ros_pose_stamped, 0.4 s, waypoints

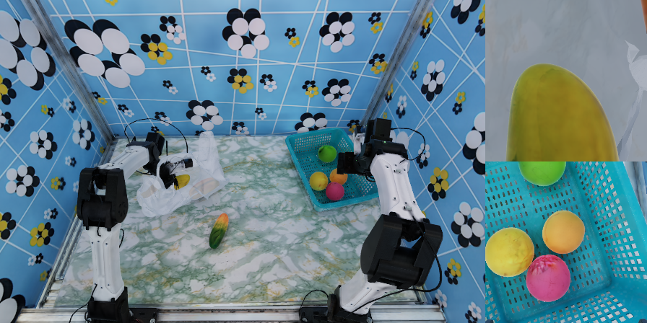R 406 -404 207, 49 -11 -86, -11 -99 7, 83. L 468 228 30, 13 -27 -96, -92 -39 -1, 46. Camera -117 -46 879, 63 1 -77, 0 -100 -1
right_pose: {position: {x: 0.4058, y: -0.4042, z: 0.2067}, orientation: {x: 0.964, y: -0.046, z: 0.259, w: 0.047}}
right_gripper: {position: 0.0831}
left_pose: {position: {x: 0.4682, y: 0.2284, z: 0.0304}, orientation: {x: 0.823, y: -0.549, z: 0.128, w: 0.076}}
left_gripper: {position: 0.0460}

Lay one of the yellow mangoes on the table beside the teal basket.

right_pose: {position: {x: 0.4065, y: -0.4044, z: 0.2313}, orientation: {x: 0.951, y: -0.093, z: 0.292, w: 0.031}}
right_gripper: {position: 0.0832}
left_pose: {position: {x: 0.4563, y: 0.2152, z: 0.0882}, orientation: {x: 0.822, y: -0.549, z: 0.122, w: 0.084}}
left_gripper: {position: 0.0074}
